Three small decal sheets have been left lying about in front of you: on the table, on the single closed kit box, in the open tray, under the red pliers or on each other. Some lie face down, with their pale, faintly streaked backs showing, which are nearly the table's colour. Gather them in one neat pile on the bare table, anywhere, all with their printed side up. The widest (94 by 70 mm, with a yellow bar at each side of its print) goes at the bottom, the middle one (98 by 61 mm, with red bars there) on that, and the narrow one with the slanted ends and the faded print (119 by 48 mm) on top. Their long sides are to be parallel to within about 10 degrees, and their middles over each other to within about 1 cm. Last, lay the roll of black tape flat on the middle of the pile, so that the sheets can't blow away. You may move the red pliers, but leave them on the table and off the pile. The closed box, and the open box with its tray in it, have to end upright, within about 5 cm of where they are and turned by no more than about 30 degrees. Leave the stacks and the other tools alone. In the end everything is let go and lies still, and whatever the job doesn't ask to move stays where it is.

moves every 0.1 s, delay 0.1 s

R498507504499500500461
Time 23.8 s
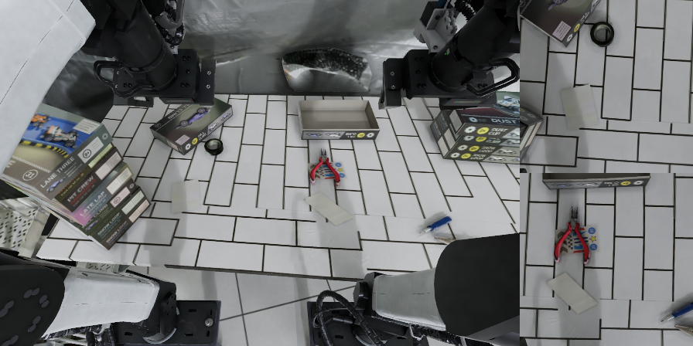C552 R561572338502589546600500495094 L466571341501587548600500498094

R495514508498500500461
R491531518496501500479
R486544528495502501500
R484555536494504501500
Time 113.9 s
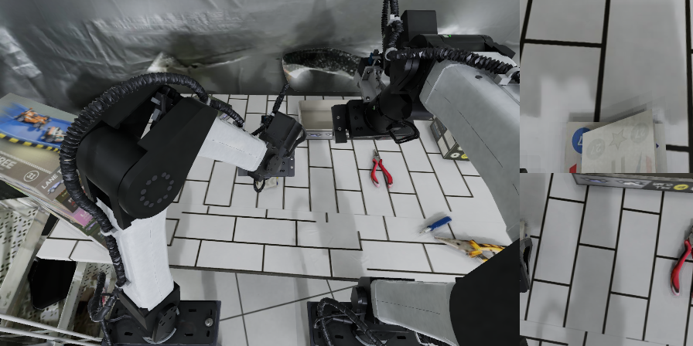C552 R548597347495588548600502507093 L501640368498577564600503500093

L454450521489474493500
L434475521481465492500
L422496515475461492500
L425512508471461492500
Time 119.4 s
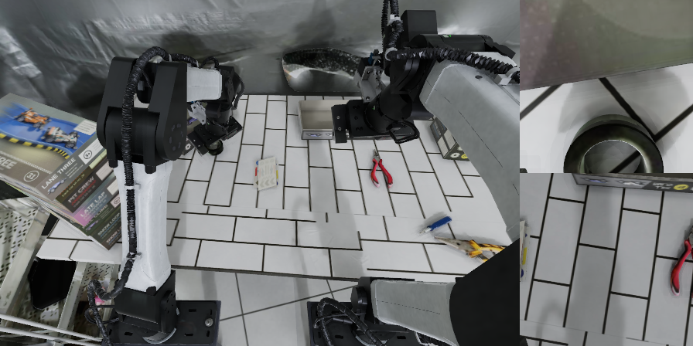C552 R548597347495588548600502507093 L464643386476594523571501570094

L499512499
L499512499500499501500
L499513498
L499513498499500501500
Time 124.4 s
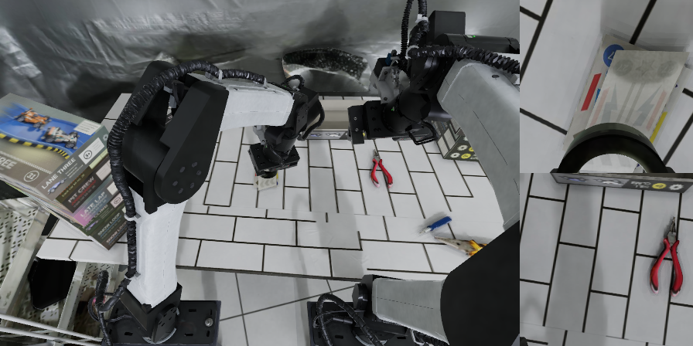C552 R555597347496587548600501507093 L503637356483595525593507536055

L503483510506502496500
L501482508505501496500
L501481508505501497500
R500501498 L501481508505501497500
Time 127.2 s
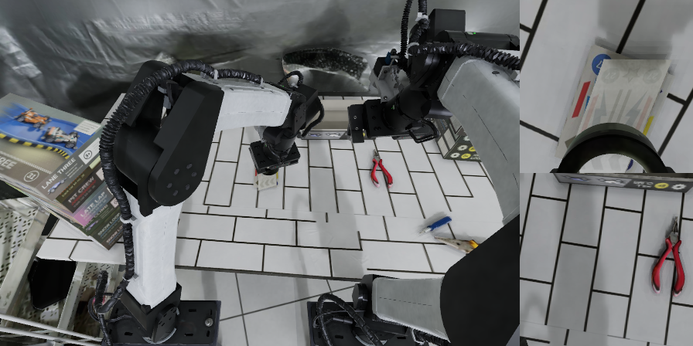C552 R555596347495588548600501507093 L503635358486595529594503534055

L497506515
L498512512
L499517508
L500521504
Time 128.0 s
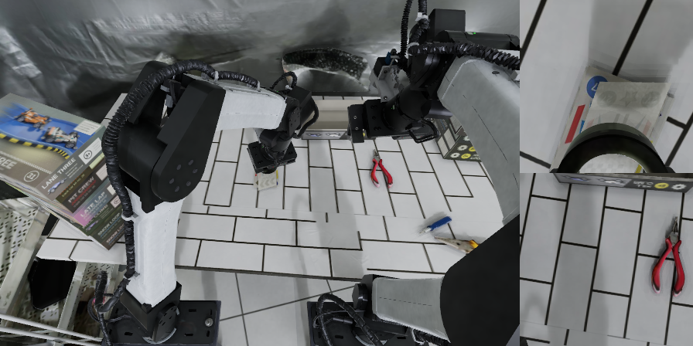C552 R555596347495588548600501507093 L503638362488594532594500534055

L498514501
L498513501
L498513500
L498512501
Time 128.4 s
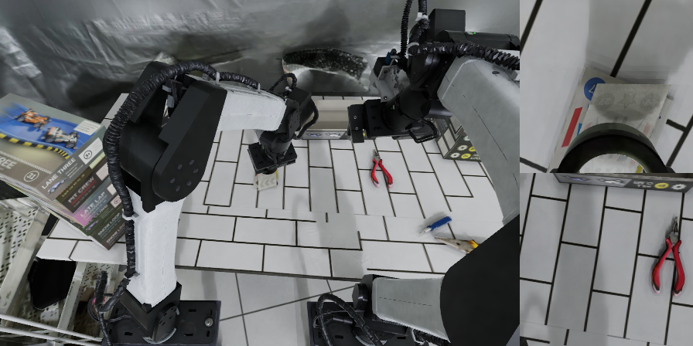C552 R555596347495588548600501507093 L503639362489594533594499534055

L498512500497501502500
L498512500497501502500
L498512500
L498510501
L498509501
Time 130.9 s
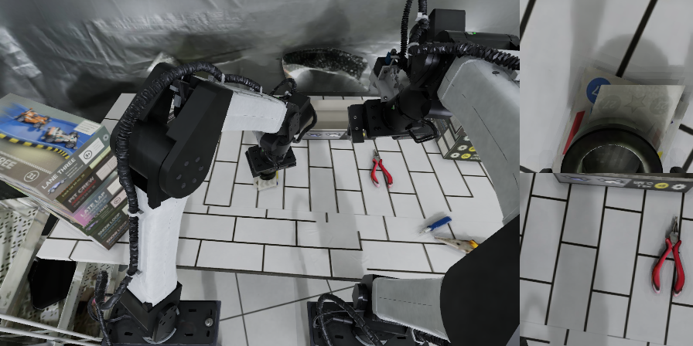C552 R555596347495588548600501507093 L502642362487594530594502533075

hold
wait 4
L500492501
L500484501
L500461501
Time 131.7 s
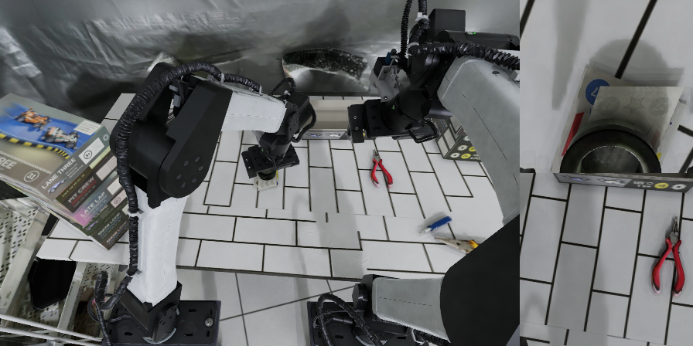C552 R555596347495588548600501507093 L502642362488594530594501533084

L499441500
L486430494502503501500
L472427486503506501500
L451433478504511502500
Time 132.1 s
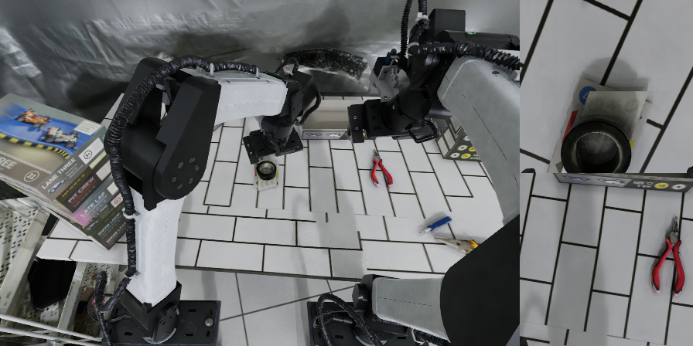C552 R555596347495588548600501507093 L503629364490594533595499532084

L439444474505516503500
L432457469504520504500
L434463470504523504500
L439463473505524503500
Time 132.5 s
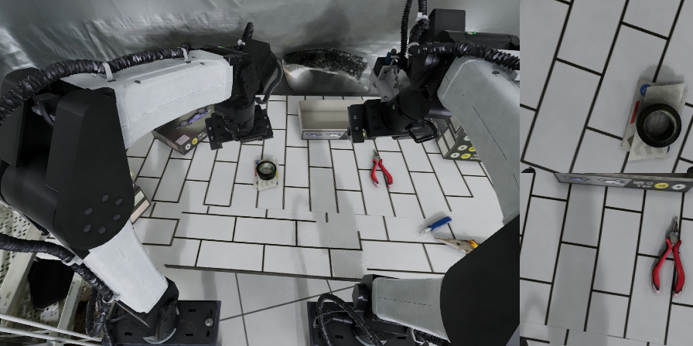C552 R555596347495588548600501507093 L483612358493592540598498522084

L443463475506526503500
L453469476506524502500
L463475477504523502500
L479485481502520502500
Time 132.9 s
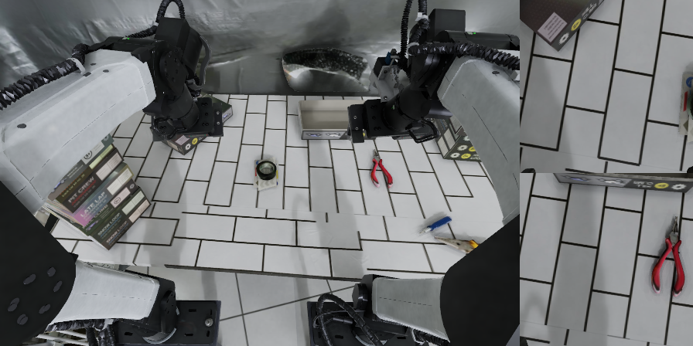C552 R555596347495588548600501507093 L462600353498588547600499506084

L490491484501517501500
L500495488500513500500
L503496490500508499500
L505497491501505499500
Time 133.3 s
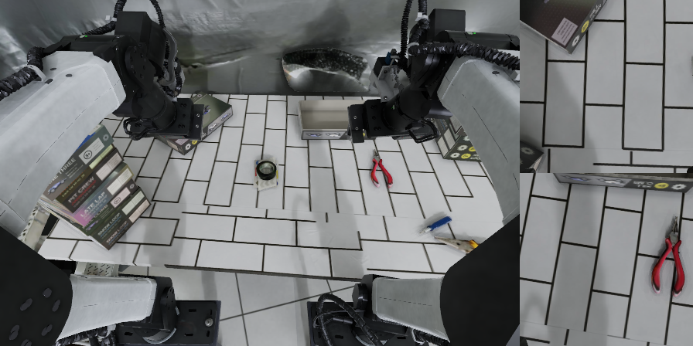C552 R555596347495588548600501507093 L457597351502588548600501493084

L504496492501503499500
L503496493502502498500
L503496493502502498500
L503496493
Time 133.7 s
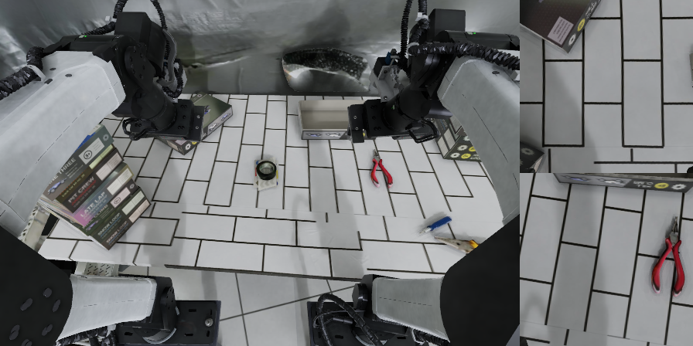C552 R555596347495588548600501507093 L457598350503588547600501491084

L503495493
L503495494
L503495494
L503495494
L503495494
L503496494
L502496494
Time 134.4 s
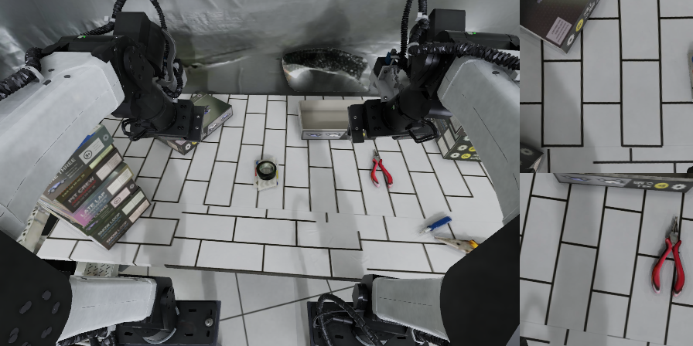C552 R555596347495588548600501507093 L458597350504588548599501490084

L502498496
L501501497
L501501498
L501501498
L501501498
L501500498
L501501498
L501500498
L501501498
L501501498
L501500498
L501500498
L501500498
L501500498
L501500498
L501500498
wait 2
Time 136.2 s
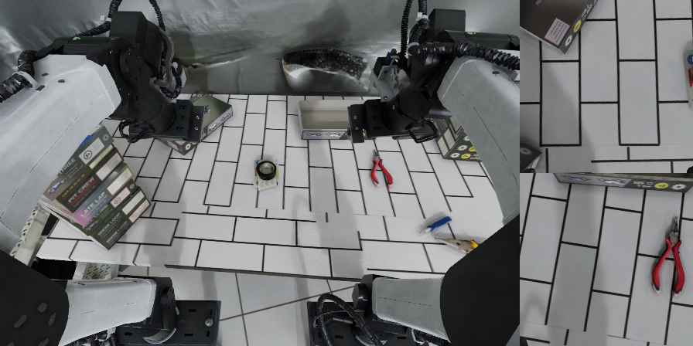C552 R555596347495588548600501507093 L458596349505587549599500490084

hold
hold
hold
hold
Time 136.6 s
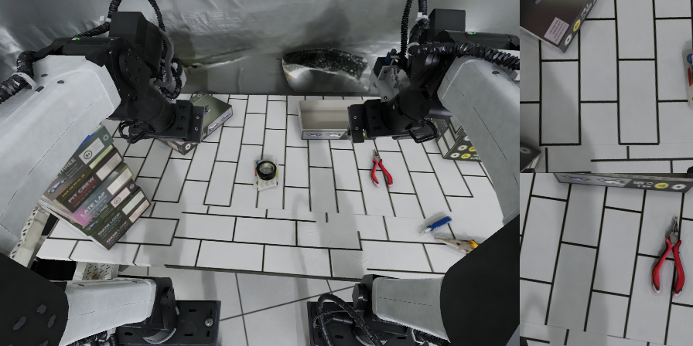C552 R555596347495588548600501507093 L458596349505587549599500489084

done
